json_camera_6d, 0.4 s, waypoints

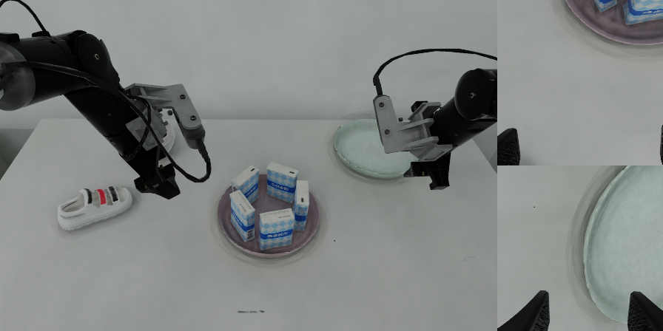R 283 -10 628, -3 35 94, -5 -94 35, 46. L -133 10 554, 26 55 79, 40 69 -61, 80. Camera 527, 0 -71 -70
{"right": {"position": [0.283, -0.010, 0.628], "rotation": [-0.998, 0.041, -0.044, -0.054, -0.937, 0.346], "gripper": 0.046}, "left": {"position": [-0.133, 0.010, 0.554], "rotation": [0.881, -0.473, 0.036, 0.395, 0.690, -0.606], "gripper": 0.080}}

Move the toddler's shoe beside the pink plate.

{"right": {"position": [0.283, -0.010, 0.629], "rotation": [-0.998, 0.040, -0.044, -0.053, -0.937, 0.346], "gripper": 0.046}, "left": {"position": [-0.187, 0.013, 0.567], "rotation": [0.884, -0.452, 0.119, 0.430, 0.690, -0.582], "gripper": 0.084}}
